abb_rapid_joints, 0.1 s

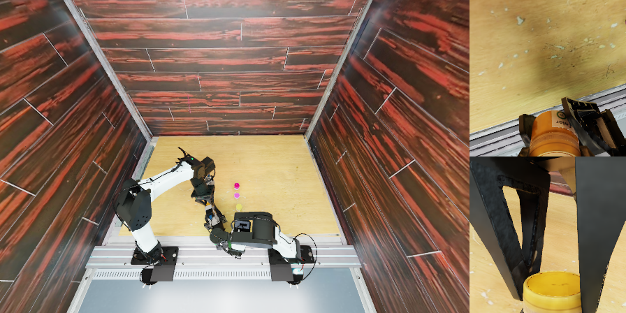R joints 82 124 36 80 62 -2, 198 61 83, 94 35 -7, 35 -92 14, 31. L joints -37 104 81 -74 24 -29, 203 68 116, -34 -26 -90, -6 -95 30, 31. Camera -112 -56 884, 62 0 -79, 0 -100 0
T_ROB_R: MoveAbsJ [82.0,123.6,36.3,79.8,61.9,-1.6], vmax, fine, tool0;
T_ROB_R: g_MoveTo 31.3;
T_ROB_L: MoveAbsJ [-36.6,103.7,81.2,-74.4,24.5,-28.5], vmax, fine, tool0;
T_ROB_L: g_MoveTo 31.2;

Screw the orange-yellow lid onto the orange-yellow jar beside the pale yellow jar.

T_ROB_R: MoveAbsJ [82.0,122.8,36.6,83.0,60.5,-1.8], vmax, fine, tool0;
T_ROB_R: g_MoveTo 18.3;
T_ROB_L: MoveAbsJ [-37.3,104.5,81.3,-74.6,23.7,6.6], vmax, fine, tool0;
T_ROB_L: g_MoveTo 17.7;
